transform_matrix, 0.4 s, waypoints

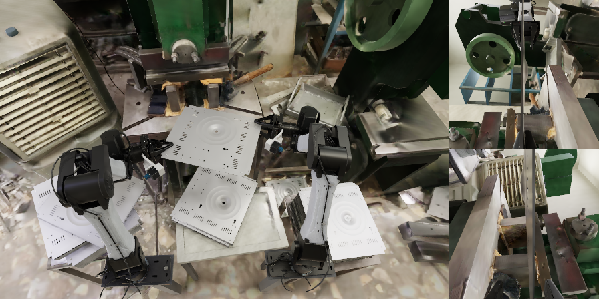R 474 -156 120, 25 97 -2, 15 -2 99, 37. L 378 161 141, 32 -95 -4, -12 1 -99, 2. Camera -123 0 880, 54 -3 -84, -4 -100 1
right matrix: -0.957 0.147 0.251 0.474 0.252 -0.017 0.968 -0.156 0.147 0.989 -0.021 0.120; gripper: 0.037
left matrix: -0.940 -0.115 0.323 0.378 -0.325 0.007 -0.946 0.161 0.107 -0.993 -0.044 0.141; gripper: 0.002

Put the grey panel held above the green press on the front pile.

right matrix: -0.964 0.148 0.221 0.469 0.222 -0.012 0.975 -0.142 0.147 0.989 -0.021 0.122; gripper: 0.036
left matrix: -0.940 -0.114 0.323 0.378 -0.325 0.007 -0.946 0.161 0.106 -0.993 -0.044 0.141; gripper: 0.000
